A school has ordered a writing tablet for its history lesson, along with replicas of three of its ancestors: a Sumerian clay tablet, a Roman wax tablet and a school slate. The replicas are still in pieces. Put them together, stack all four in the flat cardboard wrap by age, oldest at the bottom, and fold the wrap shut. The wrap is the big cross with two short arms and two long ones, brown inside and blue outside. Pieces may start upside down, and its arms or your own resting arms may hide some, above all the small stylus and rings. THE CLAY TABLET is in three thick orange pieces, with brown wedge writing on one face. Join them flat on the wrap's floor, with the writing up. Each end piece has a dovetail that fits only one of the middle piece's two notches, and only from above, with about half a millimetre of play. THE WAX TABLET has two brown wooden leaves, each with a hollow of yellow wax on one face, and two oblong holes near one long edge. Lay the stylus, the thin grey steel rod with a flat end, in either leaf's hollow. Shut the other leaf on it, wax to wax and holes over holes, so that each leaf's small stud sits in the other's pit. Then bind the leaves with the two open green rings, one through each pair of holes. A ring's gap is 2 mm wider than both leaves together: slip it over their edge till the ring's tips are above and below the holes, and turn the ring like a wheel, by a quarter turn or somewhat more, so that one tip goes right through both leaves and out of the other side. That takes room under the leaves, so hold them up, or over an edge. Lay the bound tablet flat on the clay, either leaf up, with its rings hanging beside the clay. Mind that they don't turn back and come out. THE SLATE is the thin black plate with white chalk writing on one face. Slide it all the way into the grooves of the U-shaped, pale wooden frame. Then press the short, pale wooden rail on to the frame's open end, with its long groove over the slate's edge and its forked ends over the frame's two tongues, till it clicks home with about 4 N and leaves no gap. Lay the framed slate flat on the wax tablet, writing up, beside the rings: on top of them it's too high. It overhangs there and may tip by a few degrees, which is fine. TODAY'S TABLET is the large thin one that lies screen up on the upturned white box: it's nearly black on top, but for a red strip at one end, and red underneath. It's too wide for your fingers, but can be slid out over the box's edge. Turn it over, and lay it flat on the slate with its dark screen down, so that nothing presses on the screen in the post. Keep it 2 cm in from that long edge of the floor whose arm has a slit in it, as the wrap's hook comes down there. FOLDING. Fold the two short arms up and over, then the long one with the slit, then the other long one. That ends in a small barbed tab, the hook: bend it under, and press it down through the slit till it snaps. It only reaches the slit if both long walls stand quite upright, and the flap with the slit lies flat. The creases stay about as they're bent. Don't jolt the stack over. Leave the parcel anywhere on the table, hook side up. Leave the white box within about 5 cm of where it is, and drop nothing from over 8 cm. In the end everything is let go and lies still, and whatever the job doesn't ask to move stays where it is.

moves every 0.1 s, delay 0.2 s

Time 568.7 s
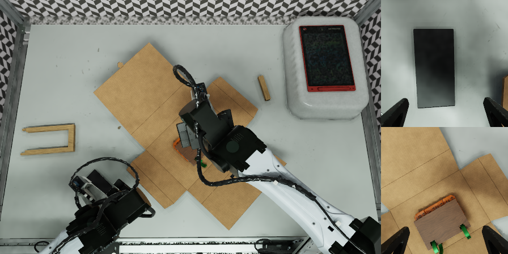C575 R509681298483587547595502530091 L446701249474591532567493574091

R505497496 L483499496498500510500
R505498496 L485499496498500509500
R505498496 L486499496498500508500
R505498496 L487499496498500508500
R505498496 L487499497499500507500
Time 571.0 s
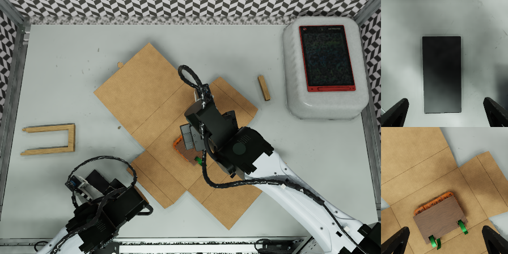C575 R511680297482587546595503531091 L439701250468591525561500579091

L487487513492509491500
L492490511493510492500
L496492509495509493500
L499497508497508494500
L501502506498507496500
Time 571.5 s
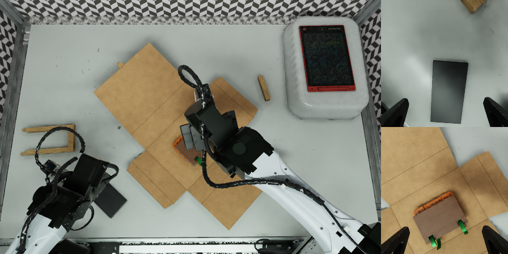C575 R511680297482587546595503531091 L430697256476596516560501580091

L502505506499505497500
L501507506500504497500
L499509505499503498500
L499511504499502498500
L500509504
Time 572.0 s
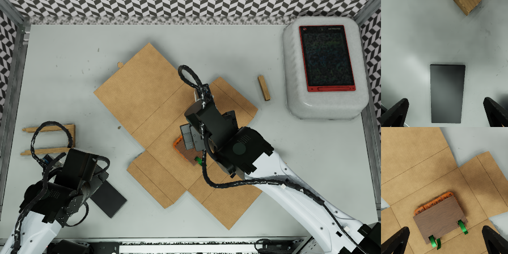C575 R511680297482587546595503531091 L429698257480597516563500577091

L501506503
L501503502
L501503501
L501503500
L501502500
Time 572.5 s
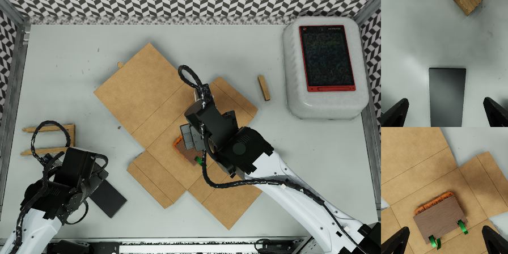C575 R511680297482587546595503531091 L429700258480597516564500577091

L501502500
L501502500
L501502500
L501502500
L501502500
L501502500
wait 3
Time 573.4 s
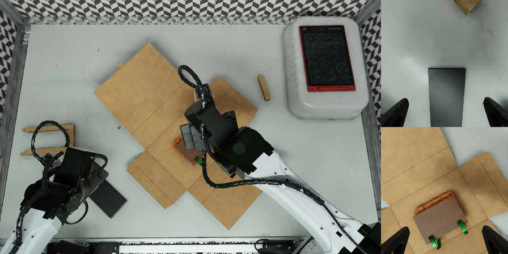C575 R511680297482587546595503531091 L429700258482597516564500576091

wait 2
L512495492
L522491485500501500500
L524489483
L518488482
L513488483501495500500
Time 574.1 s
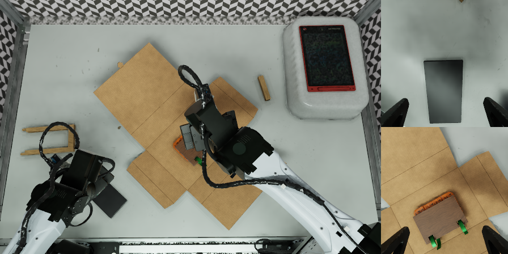C575 R511680297482587546595503531091 L435700255483597516569500573091

L512488484502495501500
L509488487502495501500
L506489491502495501500
L500493496502495501500
L498496500503496501500
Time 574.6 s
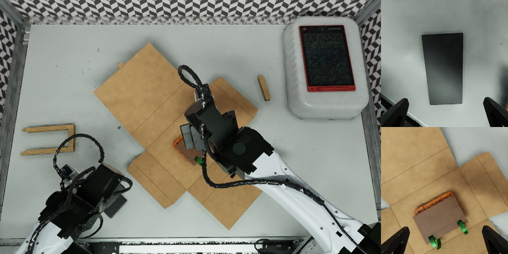C575 R511680297482587546595503531091 L441699249483598514568501574091

L496499502503497501500
L496502502503498501500
L495505502502498501500
L496503503502499501500
L497500504503499501500
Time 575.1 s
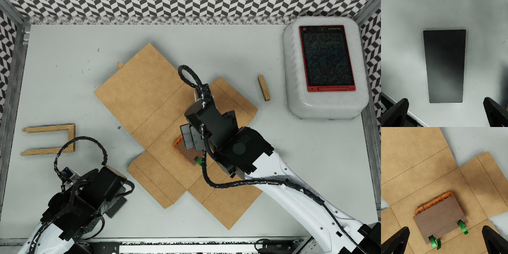C575 R511680297482587546595503531091 L441700249483598514566501575091

L498498503
L497498502
L497498501
L497498501
L497498501
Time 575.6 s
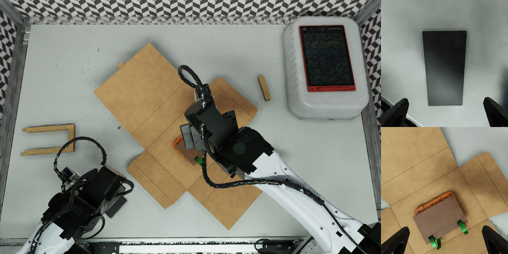C575 R511680297482587546595503531091 L441701249484598515565500576091

L497498501
L497498501
L497498501
L497498501
L498499500
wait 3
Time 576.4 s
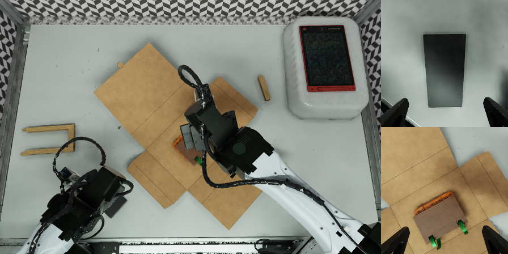C575 R511680297482587546595503531091 L440700250482597516565499576091

L497510501
L496519502
L496519503
L499517507
L501514509
L501515508
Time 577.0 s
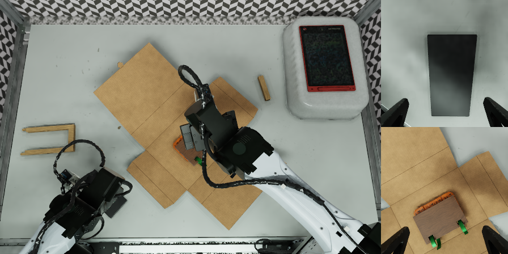C575 R511680297482587546595503531091 L438705249481597515565501576091

L500513507
L501509507
L501508506
L501508506
L500510504
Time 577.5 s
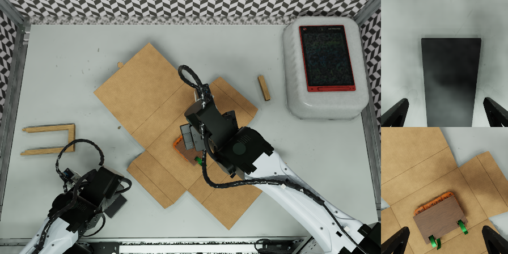C575 R511680297482587546595503531091 L438710250482597516565500576091

L500510504
L500507504
L501504504
L501502504
L501502502
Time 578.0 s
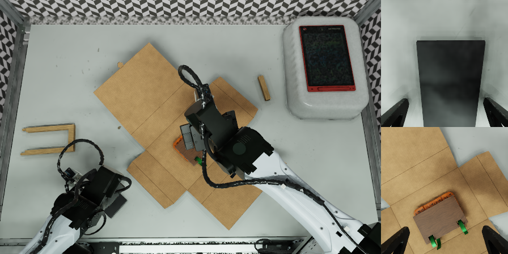C575 R511680297482587546595503531091 L437713251482597516565499576091

L501502501
hold
hold
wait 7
L500501500499500501462
L500501500499500501462
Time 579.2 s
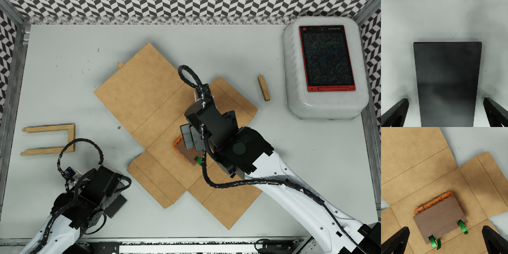C575 R511680297482587546595503531091 L437713251482597517565499576091

L502501501500500500479
L502501501500500499486
L502501502500500499486
L502501502500500499486
L503501502
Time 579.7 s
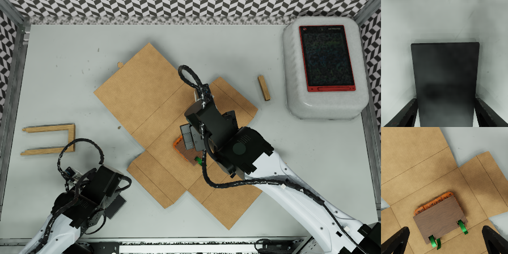C575 R511680297482587546595503531091 L437713251481597516565500576068

L503501501
L503501501
L502501502
L502501502
L502501501
L503501501
L503501501
L502501501
L502501502
L502501501
L503501501
L503501501
R496503494498501508500 L502490502
R492506489497501516500 L502479501
R491505484496501521500 L507465504502500497490
R488495484497502524500 L512454507504501494490
R484487489499501524500 L512456506503501493490
R483484486498501526500 L520463507504502488490
R484485482496501527500 L527470509506503484490
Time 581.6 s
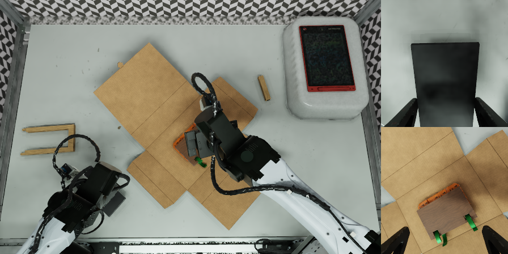C575 R510684291469586541594521528091 L439702255484596521565494575068

R486482477495501529500 L534471512508504479490
R486477475495500531500 L540468517511504476490
R488471474495500532500 L544464520513505474490
R489468474494500532500 L547462522514506473490
R490464474493500531500 L548460523515507472490
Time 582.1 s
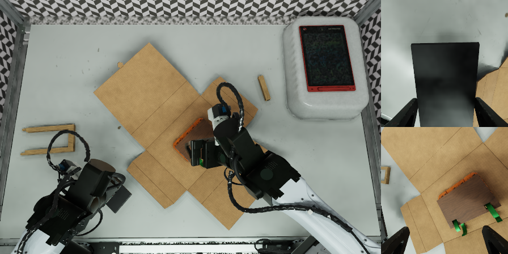C575 R509681282446576536584549522091 L447694258503596529565476572068

R491462473493500531500 L549458523515507471490
R492461475492500530500 L549456523515507471490
R493462476492500530500 L549453523516507470490
R493463481491500530500 L549452523517507470490
R492466483491501529500 L549451523518508469490
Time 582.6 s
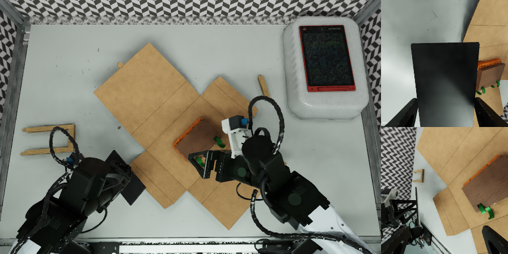C575 R509670273425557533563576513091 L459686264528587540559451564068

R490469486491500529500 L547454521518508469490
R489471487492499530500 L545458519517509470490
R490475489492498530500 L542461516518509471490
R490476489493497530500 L540459516519509470490
R492477485494495531500 L537457513520510470490
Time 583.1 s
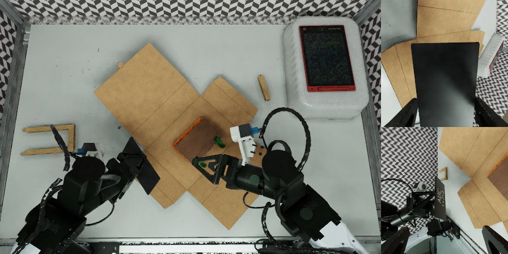C575 R507665268411536529537593499091 L472677270553568550545427552068

R493478481495493531500 L535454511522510470490
R495479477496491529500 L530453507522510472490
R496478476499490526500 L525453503521509474490
R496478477501490522500 L521453501520509477490
R496480479502491518500 L517456500518508481490
